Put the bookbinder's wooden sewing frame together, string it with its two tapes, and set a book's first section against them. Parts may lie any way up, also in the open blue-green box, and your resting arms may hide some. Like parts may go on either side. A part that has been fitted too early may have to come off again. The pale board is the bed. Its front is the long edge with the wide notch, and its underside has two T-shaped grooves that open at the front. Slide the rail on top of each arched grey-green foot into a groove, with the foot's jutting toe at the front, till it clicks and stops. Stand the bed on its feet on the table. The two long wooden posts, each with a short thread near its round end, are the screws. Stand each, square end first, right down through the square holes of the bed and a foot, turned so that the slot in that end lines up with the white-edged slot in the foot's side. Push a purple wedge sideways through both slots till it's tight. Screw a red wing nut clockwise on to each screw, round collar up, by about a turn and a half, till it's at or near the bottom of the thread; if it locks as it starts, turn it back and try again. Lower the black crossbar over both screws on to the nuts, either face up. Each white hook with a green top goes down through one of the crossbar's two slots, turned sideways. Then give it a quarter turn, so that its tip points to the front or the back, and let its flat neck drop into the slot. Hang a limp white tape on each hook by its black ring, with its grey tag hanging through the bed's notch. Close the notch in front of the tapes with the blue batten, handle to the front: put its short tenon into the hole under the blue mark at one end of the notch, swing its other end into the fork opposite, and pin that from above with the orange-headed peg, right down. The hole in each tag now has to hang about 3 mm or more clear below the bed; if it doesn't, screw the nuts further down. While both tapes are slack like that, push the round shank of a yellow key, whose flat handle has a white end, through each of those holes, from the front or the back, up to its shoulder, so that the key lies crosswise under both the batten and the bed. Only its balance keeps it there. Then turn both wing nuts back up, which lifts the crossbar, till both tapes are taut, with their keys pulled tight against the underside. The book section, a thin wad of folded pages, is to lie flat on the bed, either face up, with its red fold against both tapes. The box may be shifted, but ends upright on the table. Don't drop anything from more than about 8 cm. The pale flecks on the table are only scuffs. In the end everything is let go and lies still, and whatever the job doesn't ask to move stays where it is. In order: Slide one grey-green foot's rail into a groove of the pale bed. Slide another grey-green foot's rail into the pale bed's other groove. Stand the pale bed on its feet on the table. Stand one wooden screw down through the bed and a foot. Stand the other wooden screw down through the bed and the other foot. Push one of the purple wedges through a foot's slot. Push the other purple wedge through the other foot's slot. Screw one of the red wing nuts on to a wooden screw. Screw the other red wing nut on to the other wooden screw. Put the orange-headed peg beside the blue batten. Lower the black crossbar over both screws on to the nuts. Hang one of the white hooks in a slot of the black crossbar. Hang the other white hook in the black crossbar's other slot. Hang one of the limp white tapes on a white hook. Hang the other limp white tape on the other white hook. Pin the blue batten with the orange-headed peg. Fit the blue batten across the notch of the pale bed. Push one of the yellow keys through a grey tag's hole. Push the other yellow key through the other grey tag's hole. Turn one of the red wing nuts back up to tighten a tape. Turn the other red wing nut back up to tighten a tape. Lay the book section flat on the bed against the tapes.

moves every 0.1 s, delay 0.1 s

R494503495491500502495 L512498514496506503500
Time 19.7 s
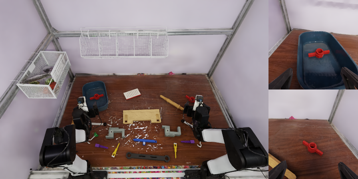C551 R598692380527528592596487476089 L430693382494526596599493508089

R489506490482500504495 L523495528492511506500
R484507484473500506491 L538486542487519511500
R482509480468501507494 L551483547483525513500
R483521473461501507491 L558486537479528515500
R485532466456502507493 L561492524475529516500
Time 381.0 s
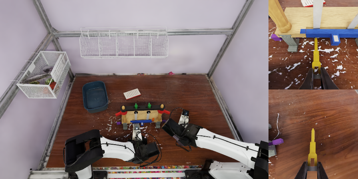C551 R568695340529574561594490467015 L505708336497559581600500504015

L500501502
hold
hold
hold
L500500503
L500500505
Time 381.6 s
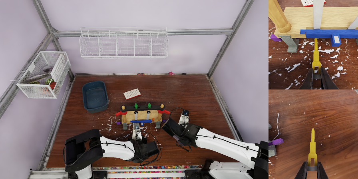C551 R568695340529574561594490467015 L505708336497559580600500504015

L499500506
L500500506
L500500503
hold
hold
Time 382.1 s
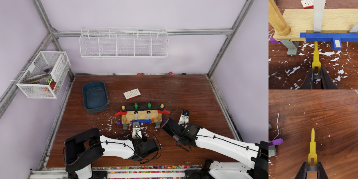C551 R568695340529574561594490467015 L505708338496559580600500504015

hold
hold
L500500502
L499500505
L499500506
L499500506
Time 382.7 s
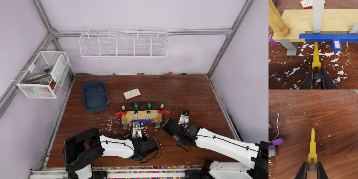C551 R568695340529574561594490467015 L505708339496559580600500504015

L500501504
L500501502
hold
hold
hold
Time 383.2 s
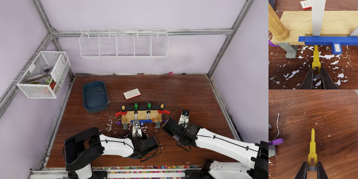C551 R568695340529574561594490467015 L505707340497559580600500504015

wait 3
L498501500
L498501500
L498501503
L498501506
L499501508
L499501508
L500502508
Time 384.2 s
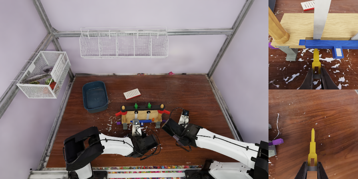C551 R568695340529574561594490467015 L505707343496559581600500505015

L500502508
L501503508
L501503508
L501504505
L501504503
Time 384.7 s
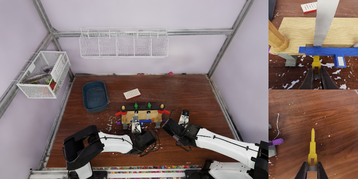C551 R568695340529574561594490467015 L504707346496559581600499505015

L502504500
L502504500
L501504500
L501504500
L501503500
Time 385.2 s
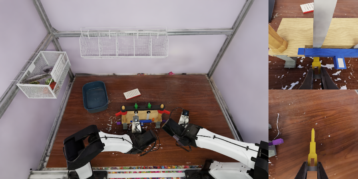C551 R568695340529574561594490467015 L505707346497559581600500504015

L500502500
hold
hold
hold
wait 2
L500500499500500499514
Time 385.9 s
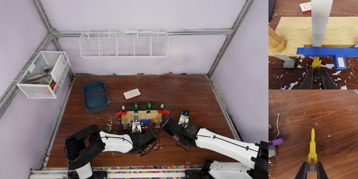C551 R568695340529574561594490467015 L505708347497559580600500504015

L500500499500500499509
L500500499500500500507
hold
hold
hold
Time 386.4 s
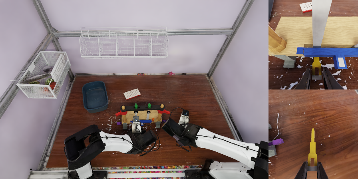C551 R568695340529574561594490467015 L505708346497559581600500504024

hold
L501500496
L502499492
L501499489
L501498488
L500496487
L499494487
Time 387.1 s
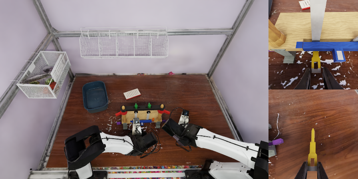C551 R568695340529574561594490467015 L505709343497561579600500503024

L499489483502499500500
L499484479502499500500
L500471485499500503500
L500459494496501506500
L497441502491504511500
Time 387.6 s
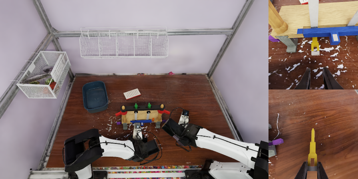C551 R568695340529574561594490467015 L507705336497563578600504500024

L491432502486508516500
L478430497482512520500
L468433491480514523500
L460446484480515522500
L459455481481514520500
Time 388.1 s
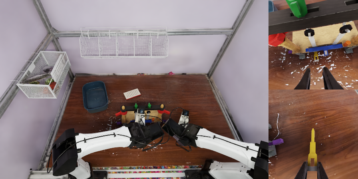C551 R568695340529574561594490467015 L505677338496573568598516489024

L456459485481515515500
L457457491482516510500
L462459507483518501500
L470463518484520493500
L483475524487520489500
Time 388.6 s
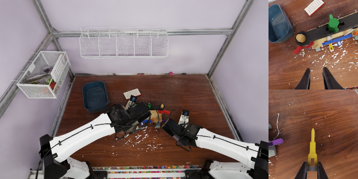C551 R568695340529574561594490467015 L488661341498585553594519473024

L497483524491521487500
L506482525498522485500
L508476530504521483500
L507473530508518485500
L507472526511516487500
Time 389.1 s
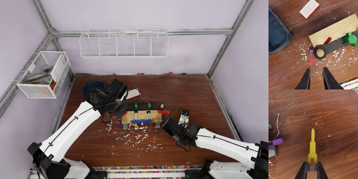C551 R568695340529574561594490467015 L482658352517588544591504459024

L511476515509513490500
L512480508508510492500
L510482505506506494500
L508483504506504495500
L507484504506503495500
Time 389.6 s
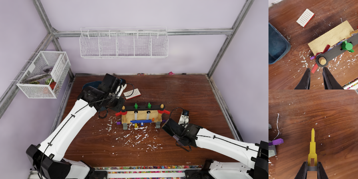C551 R568695340529574561594490467015 L483656355524586545587501451024

L506484504506502495500
L505485503505502496500
L503487502504501497500
L501492501502500498500
L500498500
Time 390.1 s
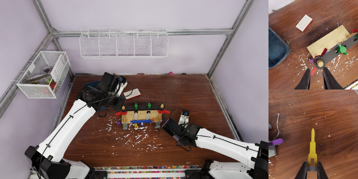C551 R568695340529574561594490467015 L485652356529582549586500449024

hold
L499502500
L499502500
L499502500
L499502500
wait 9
R492504490502499502490
R484508481505498505490
R477514469509496510490
R478520462511497513490
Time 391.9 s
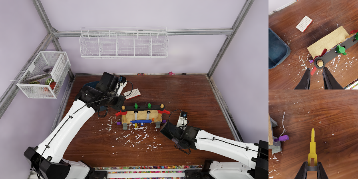C551 R562696335522572565596495473015 L485652356529582549586500449024

R471520464512496514490
R462517470513495514490
R454513483511494509490
R452511493509494504490
R453508504508494501490
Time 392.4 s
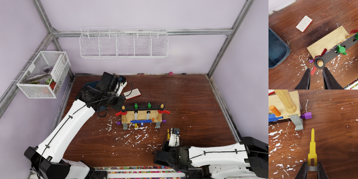C551 R546703323505566575599507487015 L485652356529582549586500449024

R450504509507493500490
R452505512506491497490
R455508513505490494490
R462509514504491493490
R469509515504492493490
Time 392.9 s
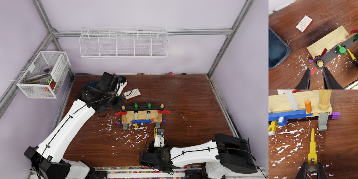C551 R527706327499561579600506497015 L485652356529582549586500449024

R480506518503494494490
R487505519502496495490
R493503514501497496490
R495504507501498497490
R497505502500498497490
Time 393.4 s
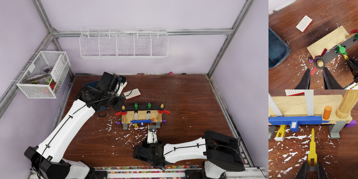C551 R522706333498559581600502501015 L485652356529582549586500449024

R499506500500498497490
R500506500
R500506500
R501506500
R501504500
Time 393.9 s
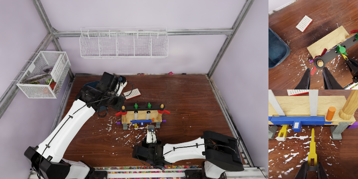C551 R522707333497559581600500503015 L485652356529582549586500449024

R501502500
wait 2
R501501503
R500501506
R500501508499501501490
R500501509
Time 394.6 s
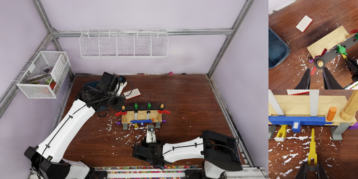C551 R522707334498558581600500503015 L485652356529582549586500449024

R499501505
R498502502
R498502499
R498503499
R499503499
